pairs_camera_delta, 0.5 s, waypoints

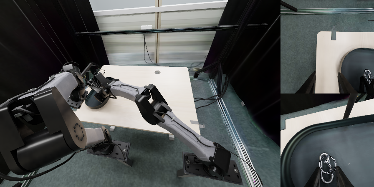R -281 22 702, -60 25 76, 44 -69 58, 28. L -351 58 563, -47 49 73, 18 -76 62, 41. Camera 556, -9 -65 -75

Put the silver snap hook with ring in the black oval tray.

R: position x=-7 y=+11 z=+25 rotation rx=+2.7 ry=+2.4 rz=+2.6 grip=-1 | L: position x=+0 y=+0 z=-1 rotation rx=+0.1 ry=-0.2 rz=-0.1 grip=+1
